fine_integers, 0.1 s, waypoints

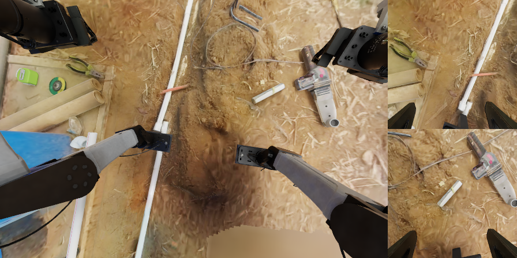R 279 -290 325, 36 -7 -93, -21 -98 -1, 87. L 248 362 368, 41 20 -89, 30 -95 -7, 87. Camera 49 7 649, 5 8 -100, 15 -99 -7
27909,-28963,32456,30379,-3194,5775,8707,24846,36200,36815,-28902,-4259,-6722,8713

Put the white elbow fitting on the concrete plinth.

28265,-28991,30431,29873,-4880,5653,8040,23042,39172,35628,-27807,-6334,-6280,8616
